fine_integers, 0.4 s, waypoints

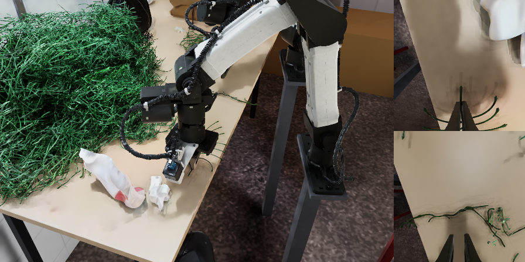R 247 -66 64, 15 32 -94, 83 -56 -6, 13. L 306 278 27, -1 -1 -100, 94 -33 -1, 3. Camera 258 886 646, 5 -76 -65, -100 -6 0
24693,-6599,6353,-25594,-13455,-4202,1310,30562,27771,2707,-25632,-18146,256,272

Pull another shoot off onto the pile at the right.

25620,9270,5671,-27018,-11180,-5786,1267,30564,27751,2705,-25642,-18150,265,0
